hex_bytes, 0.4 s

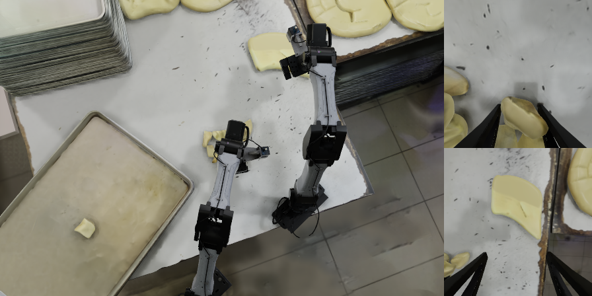R 251 1292 566, -14 93 33, 92 0 39, 95. L 63 1442 262, 20 98 2, 16 -1 -99, 58. Camera 1459, 0 98 21, 100 0 0

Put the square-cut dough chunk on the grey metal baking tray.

8008008008008008000008008008008008008006C3
